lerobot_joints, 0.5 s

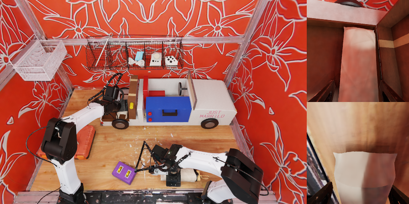R joints 57 82 43 -55 1 -30, 109 -143 26, -2 -7 -100, 100 -5 -1, 86. L joints -19 110 83 -23 -3 -20, 486 146 118, 62 -17 -77, -3 -98 19, 69. Camera -127 -54 874, 65 1 -76, 0 -100 -1
{"right_j1.pos": 56.8, "right_j2.pos": 81.5, "right_j3.pos": 42.8, "right_j4.pos": -54.6, "right_j5.pos": 1.2, "right_j6.pos": -29.9, "right_grip.pos": 94, "left_j1.pos": -19.2, "left_j2.pos": 110.3, "left_j3.pos": 82.7, "left_j4.pos": -22.7, "left_j5.pos": -2.9, "left_j6.pos": -19.8, "left_grip.pos": 75}

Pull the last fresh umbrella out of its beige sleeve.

{"right_j1.pos": 56.7, "right_j2.pos": 81.4, "right_j3.pos": 42.3, "right_j4.pos": -52.7, "right_j5.pos": 1.1, "right_j6.pos": -30.1, "right_grip.pos": 94, "left_j1.pos": -19.2, "left_j2.pos": 110.3, "left_j3.pos": 82.7, "left_j4.pos": -22.7, "left_j5.pos": -2.9, "left_j6.pos": -19.8, "left_grip.pos": 74}
